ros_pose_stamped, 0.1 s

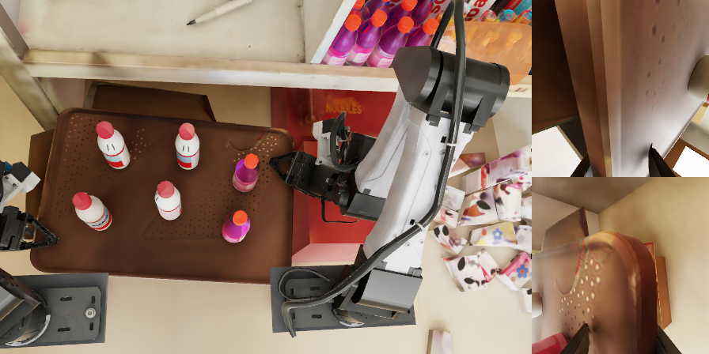R 262 -172 355, 48 57 -67, -9 -72 -68, 46. L 126 258 351, -14 -71 -69, -7 -69 72, 38. Camera -4 12 1184, 28 -17 -95, -5 -99 16
right_pose: {position: {x: 0.2617, y: -0.1718, z: 0.3550}, orientation: {x: -0.903, y: 0.131, z: -0.214, w: 0.348}}
right_gripper: {position: 0.0458}
left_pose: {position: {x: 0.1256, y: 0.2580, z: 0.3511}, orientation: {x: 0.919, y: -0.058, z: -0.051, w: 0.387}}
left_gripper: {position: 0.0383}

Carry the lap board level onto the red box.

right_pose: {position: {x: 0.2640, y: -0.1669, z: 0.3662}, orientation: {x: -0.903, y: 0.116, z: -0.219, w: 0.350}}
right_gripper: {position: 0.0323}
left_pose: {position: {x: 0.1275, y: 0.2546, z: 0.3636}, orientation: {x: 0.919, y: -0.062, z: -0.047, w: 0.386}}
left_gripper: {position: 0.0278}
